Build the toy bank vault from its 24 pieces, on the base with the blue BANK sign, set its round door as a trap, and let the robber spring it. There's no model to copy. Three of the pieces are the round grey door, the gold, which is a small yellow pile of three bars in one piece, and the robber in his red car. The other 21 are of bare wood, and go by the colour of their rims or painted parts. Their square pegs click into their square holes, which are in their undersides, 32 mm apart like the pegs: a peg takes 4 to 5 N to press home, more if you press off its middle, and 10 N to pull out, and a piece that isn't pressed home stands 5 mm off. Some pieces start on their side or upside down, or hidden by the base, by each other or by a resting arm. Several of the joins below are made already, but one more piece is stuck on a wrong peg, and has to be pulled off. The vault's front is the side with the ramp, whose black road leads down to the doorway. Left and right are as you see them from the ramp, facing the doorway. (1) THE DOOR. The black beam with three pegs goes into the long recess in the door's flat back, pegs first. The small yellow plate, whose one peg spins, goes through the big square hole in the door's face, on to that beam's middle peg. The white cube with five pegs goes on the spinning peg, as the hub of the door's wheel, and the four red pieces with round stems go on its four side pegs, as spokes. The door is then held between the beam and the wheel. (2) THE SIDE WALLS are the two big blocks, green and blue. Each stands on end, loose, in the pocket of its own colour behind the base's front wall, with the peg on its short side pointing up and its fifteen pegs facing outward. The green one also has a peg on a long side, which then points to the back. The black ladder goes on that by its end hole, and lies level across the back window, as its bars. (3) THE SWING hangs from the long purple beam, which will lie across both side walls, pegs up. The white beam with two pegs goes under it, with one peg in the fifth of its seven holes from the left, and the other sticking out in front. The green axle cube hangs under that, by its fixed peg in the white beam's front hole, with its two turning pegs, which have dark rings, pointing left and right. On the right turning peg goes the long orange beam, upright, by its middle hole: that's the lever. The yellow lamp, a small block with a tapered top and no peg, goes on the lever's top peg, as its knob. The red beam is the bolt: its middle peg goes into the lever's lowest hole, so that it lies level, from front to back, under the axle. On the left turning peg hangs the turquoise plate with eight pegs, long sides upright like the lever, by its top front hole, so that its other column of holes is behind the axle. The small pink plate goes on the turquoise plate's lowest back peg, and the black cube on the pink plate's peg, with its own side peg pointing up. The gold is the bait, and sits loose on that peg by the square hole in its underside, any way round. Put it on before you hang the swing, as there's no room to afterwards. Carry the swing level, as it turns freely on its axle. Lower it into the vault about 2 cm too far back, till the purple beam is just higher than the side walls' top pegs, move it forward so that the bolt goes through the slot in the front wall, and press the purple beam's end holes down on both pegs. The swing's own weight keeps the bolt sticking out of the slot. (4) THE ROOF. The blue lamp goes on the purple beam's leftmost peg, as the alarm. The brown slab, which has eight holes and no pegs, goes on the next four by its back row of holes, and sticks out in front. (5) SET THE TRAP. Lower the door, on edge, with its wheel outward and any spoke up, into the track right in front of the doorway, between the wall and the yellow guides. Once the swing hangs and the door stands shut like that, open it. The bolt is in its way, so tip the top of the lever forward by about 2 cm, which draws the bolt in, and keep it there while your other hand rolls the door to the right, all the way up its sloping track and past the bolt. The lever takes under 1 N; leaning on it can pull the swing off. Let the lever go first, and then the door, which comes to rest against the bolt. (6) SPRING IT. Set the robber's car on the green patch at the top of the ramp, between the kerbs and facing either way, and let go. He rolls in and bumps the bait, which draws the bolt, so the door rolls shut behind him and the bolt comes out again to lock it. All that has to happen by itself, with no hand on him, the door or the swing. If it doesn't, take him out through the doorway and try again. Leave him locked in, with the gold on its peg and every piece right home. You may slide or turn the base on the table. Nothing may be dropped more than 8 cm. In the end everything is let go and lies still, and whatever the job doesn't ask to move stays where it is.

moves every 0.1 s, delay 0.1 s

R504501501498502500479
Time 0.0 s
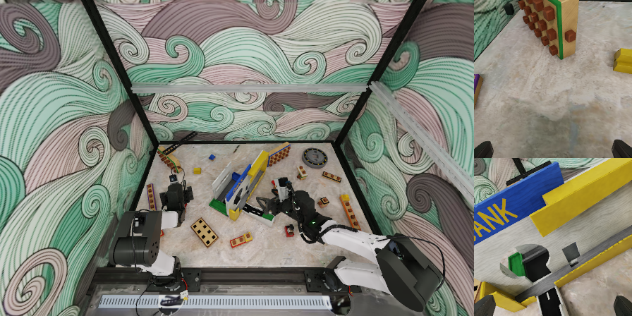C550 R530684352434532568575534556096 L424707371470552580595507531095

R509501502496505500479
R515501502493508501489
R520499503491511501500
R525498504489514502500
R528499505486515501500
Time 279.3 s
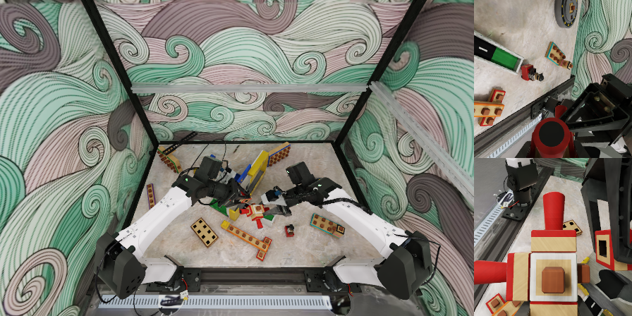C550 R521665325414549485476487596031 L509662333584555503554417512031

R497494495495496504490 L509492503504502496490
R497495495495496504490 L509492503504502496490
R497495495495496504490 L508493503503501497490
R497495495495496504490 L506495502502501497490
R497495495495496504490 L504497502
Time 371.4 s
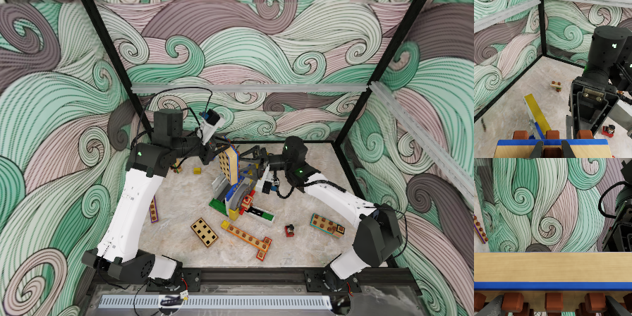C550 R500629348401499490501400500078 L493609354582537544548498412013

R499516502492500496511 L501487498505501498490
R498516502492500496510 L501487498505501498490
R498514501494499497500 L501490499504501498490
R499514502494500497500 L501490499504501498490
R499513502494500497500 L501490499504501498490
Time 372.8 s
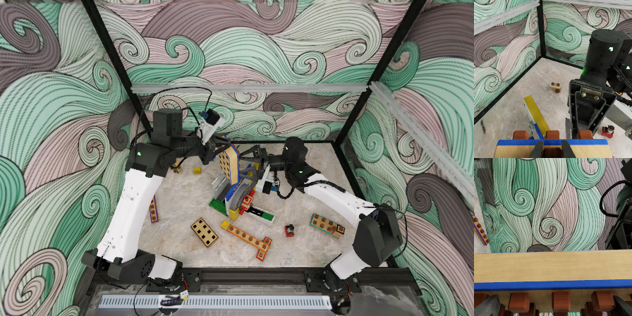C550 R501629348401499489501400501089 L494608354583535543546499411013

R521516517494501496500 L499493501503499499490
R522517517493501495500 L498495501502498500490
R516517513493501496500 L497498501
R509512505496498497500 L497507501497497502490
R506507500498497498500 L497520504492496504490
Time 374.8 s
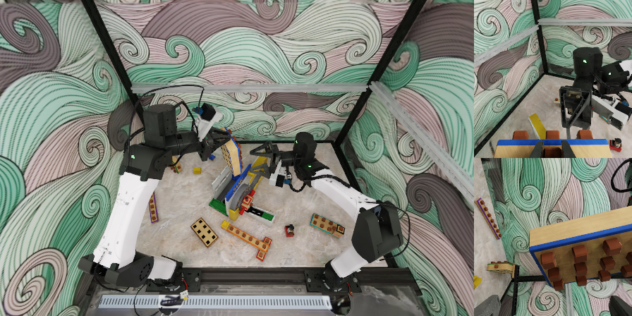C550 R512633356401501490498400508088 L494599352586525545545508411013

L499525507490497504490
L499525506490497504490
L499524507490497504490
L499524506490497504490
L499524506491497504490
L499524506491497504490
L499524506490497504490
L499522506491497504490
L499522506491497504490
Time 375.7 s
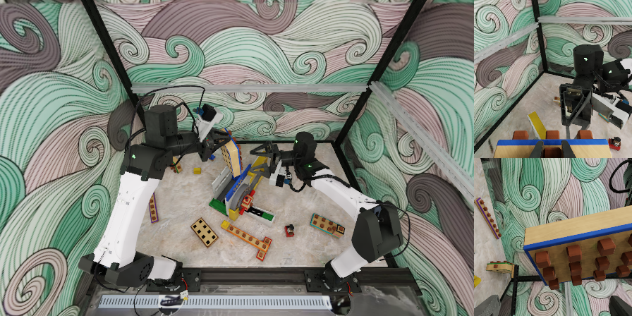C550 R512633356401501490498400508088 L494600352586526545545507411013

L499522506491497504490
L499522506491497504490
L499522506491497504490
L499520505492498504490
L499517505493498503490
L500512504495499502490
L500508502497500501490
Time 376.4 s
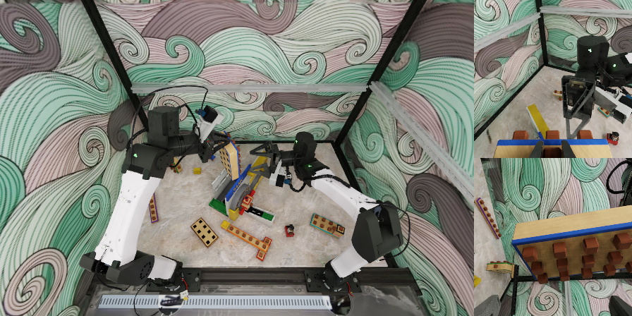C550 R512633356401501490498400508088 L494603353584531545547503412013

L501505501
L501505501
L501505501
L501505501
L501505501
L501505501
L501505501
L502505501
L501505501
L501504501
L501504501
L501504501
L501504501
L499507507498502500490
L496511513498503501490
L492517522498505501490
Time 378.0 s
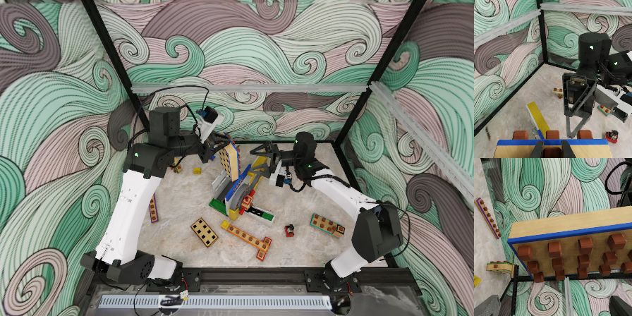C550 R512633356401501490498400508088 L493605355583532545547502412013

L490520526498508501490
L489520528499511500490
L490518527500513499490
L493510518502513498490
L498507517503509498490
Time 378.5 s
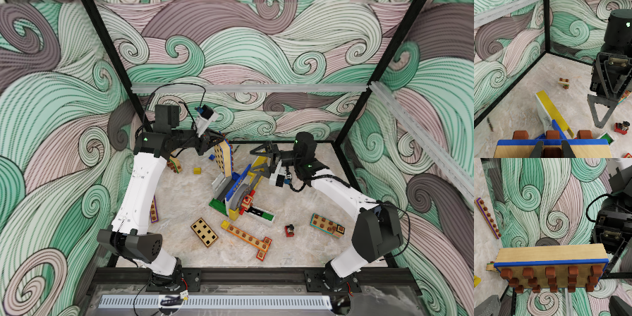C550 R512633356401501490498400508088 L487616370584537540545496411013

L502506519503506497490
L503506524502504497490
L507507532503498497490
L511507537503492498490
L512503533504490498490
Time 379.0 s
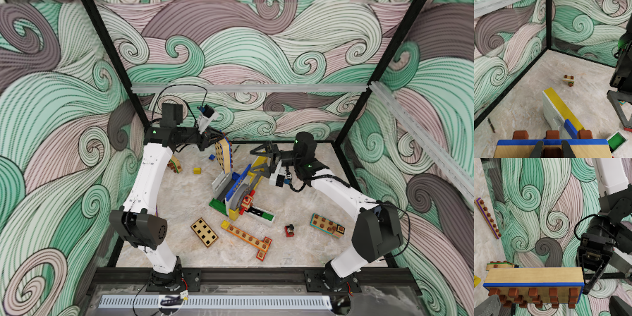C550 R512633356401501490498400508088 L487624381584538539544495410013

L517504536503484499490
L520507540502480499490
L522510543502476499490
L520510544502473498490
L517511545502471498490
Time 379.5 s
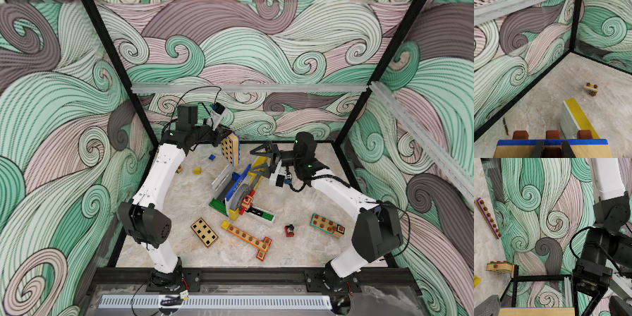C550 R512633356401501490498400508088 L495629393573539557563496422013

L515512546503469498490
L511518544502472499490
L507524541501475499490
L502522534501480499490
L496526527501486499490
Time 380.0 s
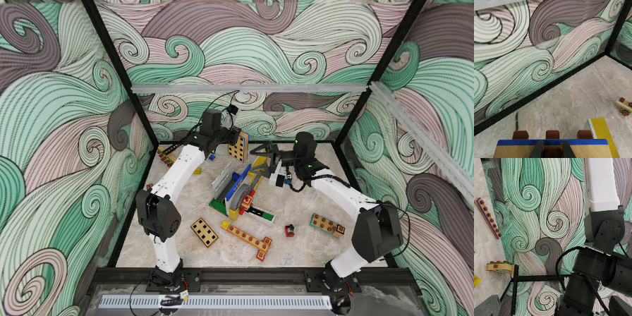C550 R512633356401501490498400508088 L502639405555542572581496441013

L494528520501491499490
L496521514502494498490
L497522513501497498490
L498524511501499498490
L498525509501500498490
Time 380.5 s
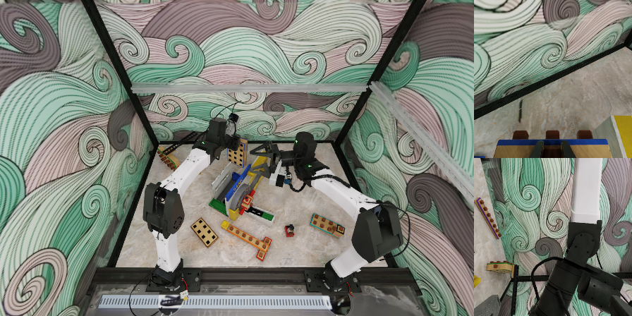C550 R512633356401501490498400507088 L501653409548547574585494448013

L497526507501500498490
L499516507
L504509503503501497490
L506502501504502497490
L507500499504502497490
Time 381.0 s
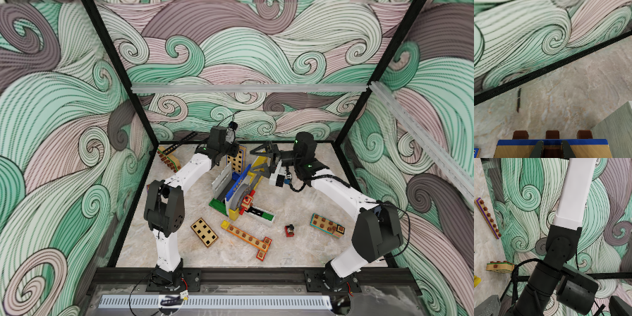C550 R512633356401501490498400507088 L500665410547550573586493449013

L507499497504502497490
L507496497505501497490
L506492498505501497490
L508488497505501497490
L509485496506501497490
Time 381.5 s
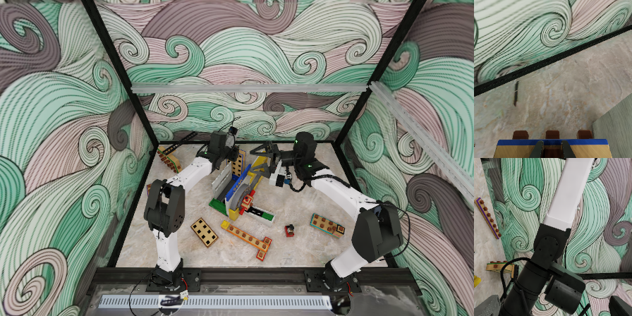C550 R512633356401501490498400507088 L500671408547551572586493449013

L509486495506501497490
L508488494506500497490
L506483496506500497490
L505478498507500497490
L504473500507500497490
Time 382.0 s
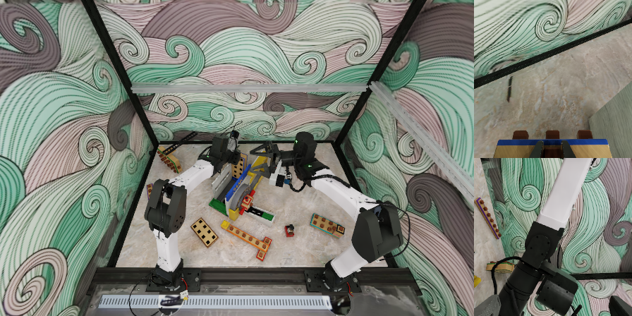C550 R512633356401501490498400507088 L502675406548552570585492448013

L503473500507500497490
L503474500507500497490
L503474500507499497490
L503474500507499497490
L503474500507499497490
L503474499507500497490
L503474499507500497490
L502477499506500497490
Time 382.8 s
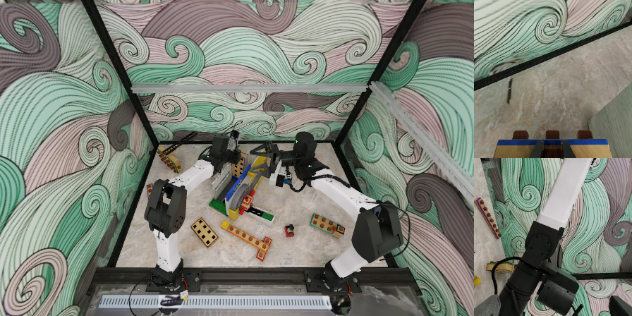C550 R512633356401501490498400507088 L502673407549550571585492448013

L502480499505500498490
L502483499504500498490
L501484499504500498490
L501484499504500498490
L501484499504500498490
L501484499504500498490
L501484499504500498490
L501485499504500499490
L502488500503500499490
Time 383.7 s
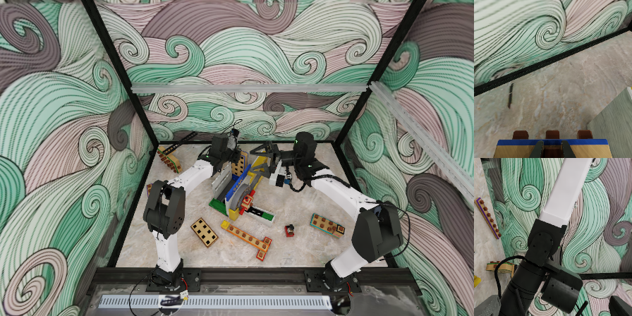C550 R512633356401501490498400507088 L502671407549548573585492448013

L502494500
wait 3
L501502498
L502504496
L503507494
L503507493
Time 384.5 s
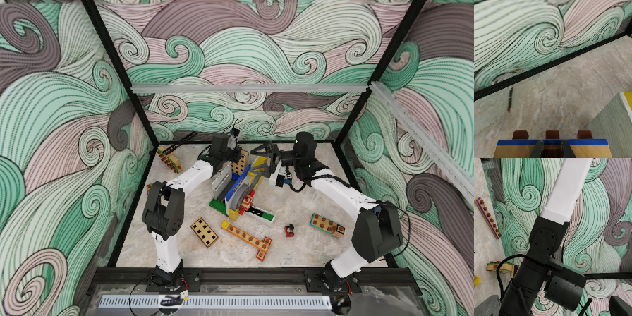C550 R512633356401501490498400507088 L503670405550547573584493447013

L503506494
L503503495
L501500497
L501500497
L501501497
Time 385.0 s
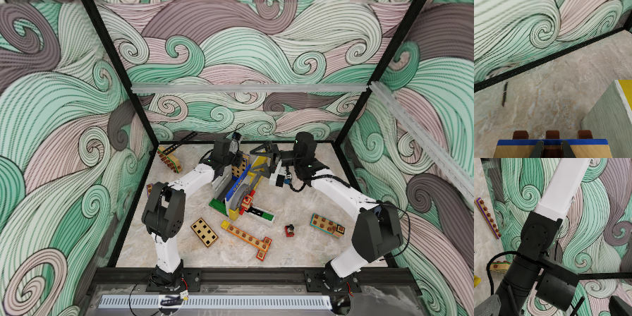C550 R512633356401501490498400507088 L504673403550547573584492447013

L501501497
L502503496
L502504495
L501502496
hold
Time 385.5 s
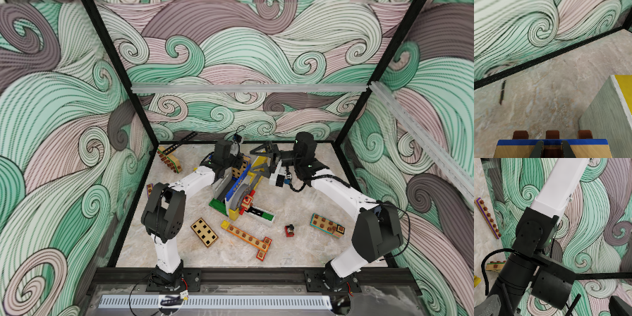C550 R512633356401501490498400507088 L505675401550547573584493447013

L499498500
L499498500
hold
hold
hold
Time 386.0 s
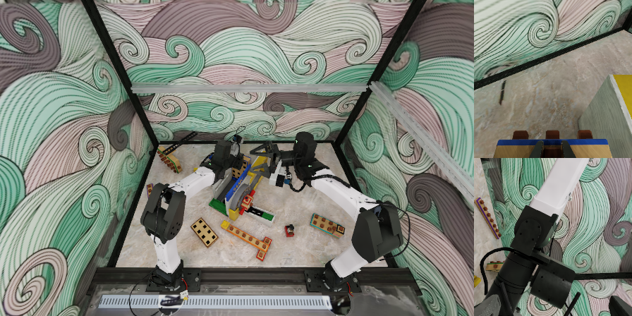C550 R512633356401501490498400507088 L505674401550546573585493447013

hold
L500502500
L500503500
L500505500
L500506500
L500506500
L501507500
L499507501501499500490
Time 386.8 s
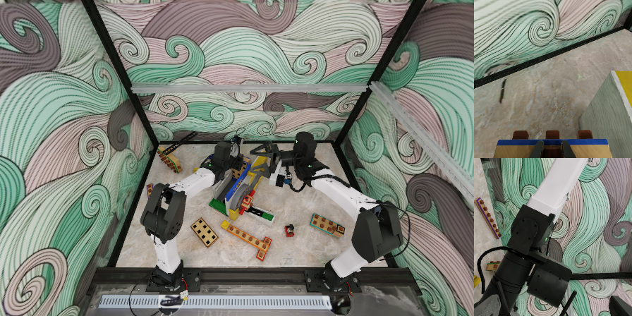C550 R512633356401501490498400507088 L505676401550546574585493447013

L497507502503499500490
L497506501503499500490
L498504499503500500490
L499502498504500500490
L499503497504500500490
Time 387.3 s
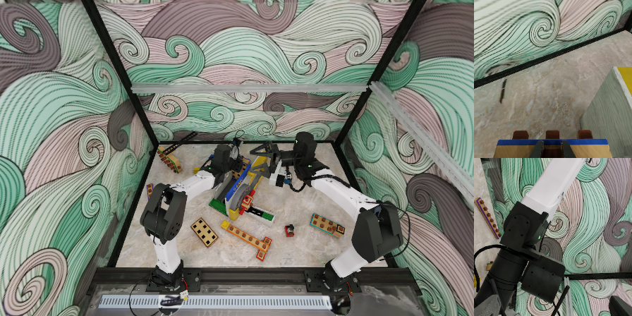C550 R512633356401501490498400507088 L504677400550543575585493448013

L500503496504500500490
L500503496504500500490
L501504496504500501490
L501504496504500501490
L501504495504501501490
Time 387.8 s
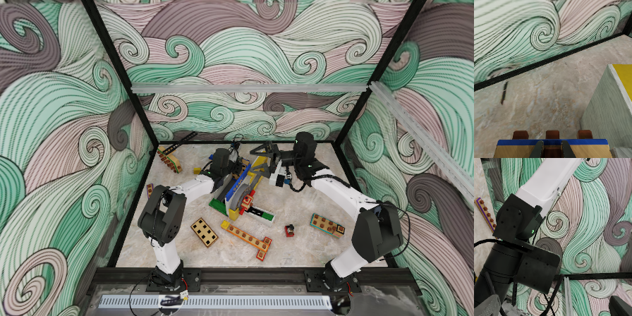C550 R512633356401501490498400507088 L504677398550539577585495448013

L501504495503501501490
L502504497
L502504498
L502504499
L502504499
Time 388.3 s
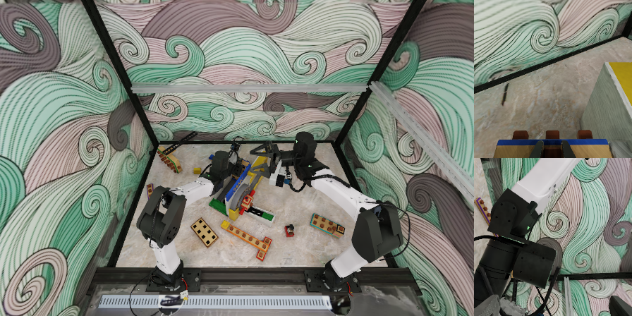C550 R512633356401501490498400507088 L504677397550536579585496448013

L502504499
L502504499
L502504499
L501504500
L501503500
L501503500
L501503500
L500503500
L500503500
L500503500
L500503500
L500503501
L500503501
L500503501500500500522
L500503501500500500522
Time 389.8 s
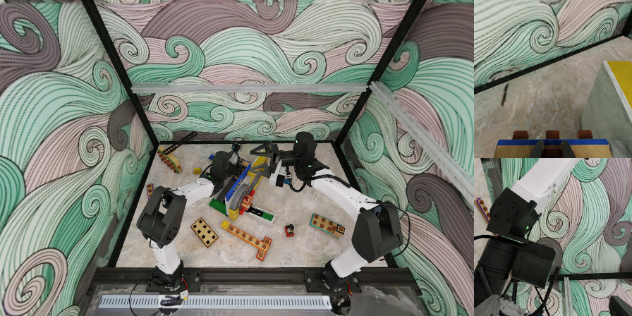C550 R512633356401501490498400507088 L504677397550536579585497447015

L500503501500500500518
L498510499497500502500
L498514497495500502500
L498516497494500503500
L497517497494500503500
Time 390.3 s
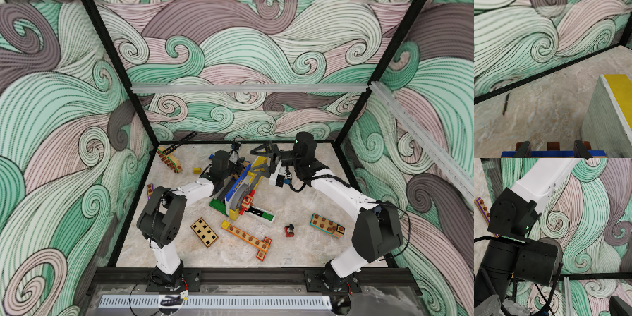C550 R512633356401501490498400507088 L505674398551531580585498447034

L497517497494500503500
L497517497494500503500
L497517497494500503500
L497517497494500503500
L497517497494500503500
L498516497494500503500
L498514497495500502500
L499510498497500502500
L499508499
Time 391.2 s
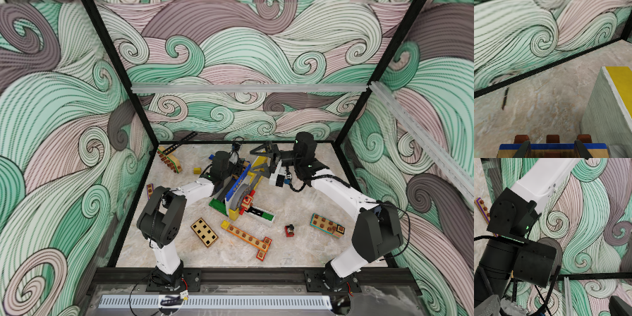C550 R512633356401501490498400507088 L504676397550534579585497447034

L499507500
L499507500
L499506500
L499506500
L499506500
L499506500
L499506500
L499506500
L499505500
L499505500
L500505500
L499504500
L499504500
L500504500
L500504500
L500504500
L500504500
L500504500
L500504500
L496498496
L492491491
L487481483
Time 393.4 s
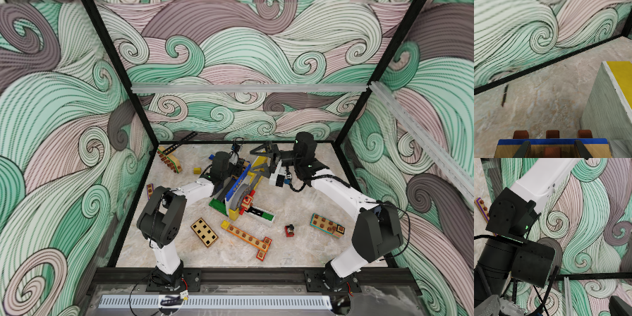C550 R512633356401501490498400507088 L504678396550536579585498447034

L484471477
L476464478501496499500
L468463483502493498500
L459479497500487499540
L453495510497482499540
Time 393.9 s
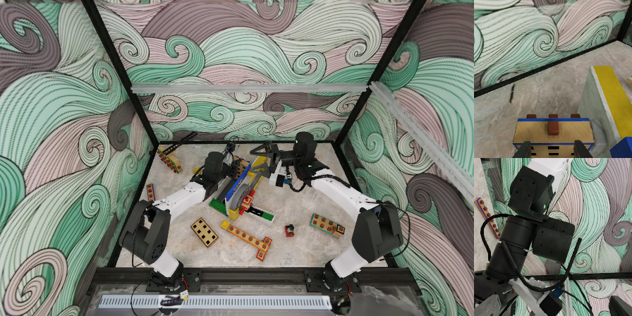C550 R512633356401501490498400507088 L496666388548534581586498449052

L460505515496482500533
L460509517496481499513
L459510520497480498507
L461509520498481498500
L458513522498479498500
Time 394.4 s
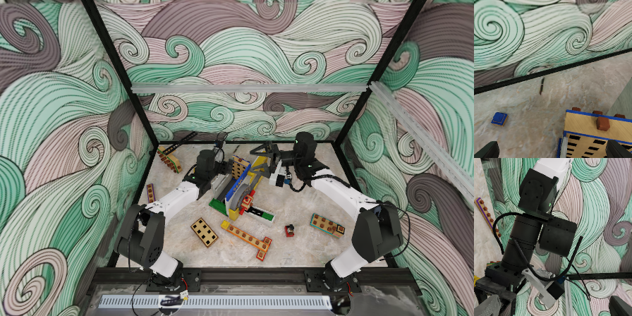C550 R512633356401501490498400507088 L483668393532537587594497466085

L457512522498479498500
L460509521500480498500
L457507522501479497500
L456505522502478497500
L460502520503480497500
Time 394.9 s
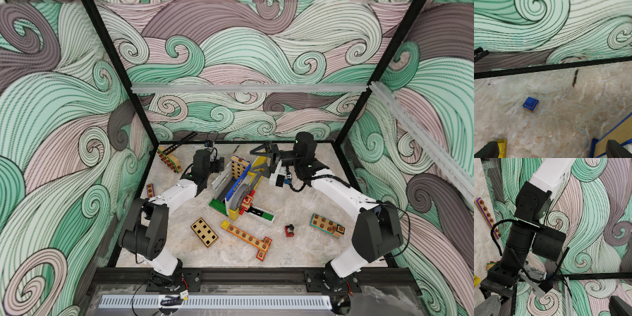C550 R512633356401501490498400507088 L469675399513542590599497487085

L458502520503478497500
L456501519504477497500
L460499518505479497500
L457500517505478497500
L456501516505477497500
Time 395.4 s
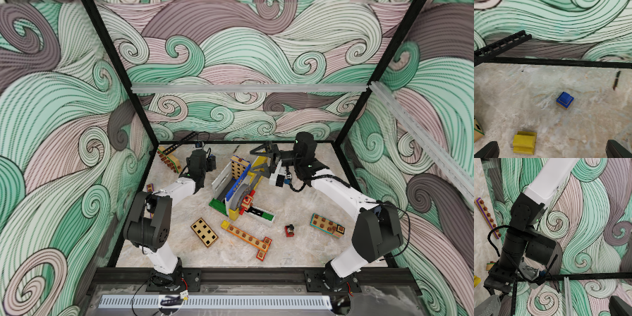C550 R512633356401501490498400507088 L455682403493545589600498509085

L462498515505480497500
L460502513505478498500
L458505511505476498500
L464503510505479498500
L462507507504478498500
